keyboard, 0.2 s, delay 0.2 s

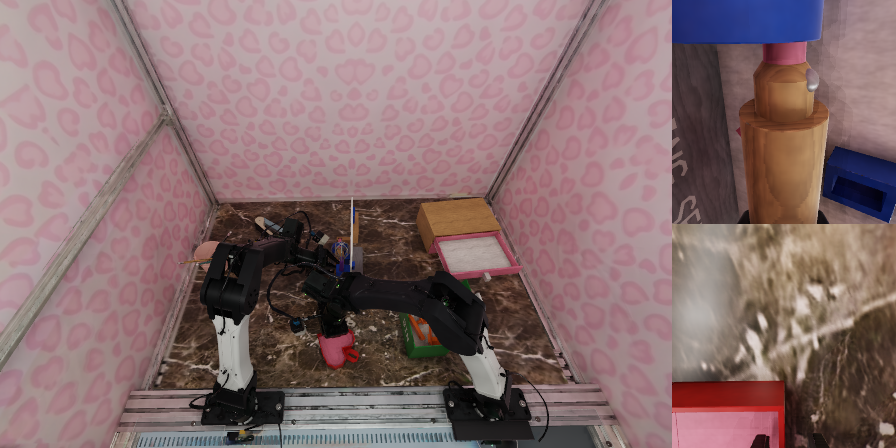R -43 844 300, -25 96 -8, -28 0 96, 21. L -9 796 480, 88 47 -2, 47 -88 0, 27. Camera 873, -1 77 64, 100 2 0

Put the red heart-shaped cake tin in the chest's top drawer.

L> r3 w1 x10
